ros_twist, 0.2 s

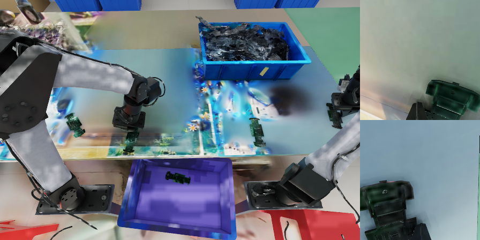R 290 -656 13, -10 -33 -94, -29 -89 35, 0. L 239 193 13, 0 36 -93, -1 -93 -36, 0. Camera -82 -3 570, 54 -1 -84, -2 -100 -1

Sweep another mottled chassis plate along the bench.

right_twist: {linear: {x: 0.028, y: 0.125, z: 0.000}, angular: {x: -0.01, y: 0.00, z: 0.18}}
right_gripper: {position: 0.000}
left_twist: {linear: {x: -0.015, y: -0.090, z: 0.000}, angular: {x: 0.01, y: -0.02, z: -0.64}}
left_gripper: {position: 0.000}
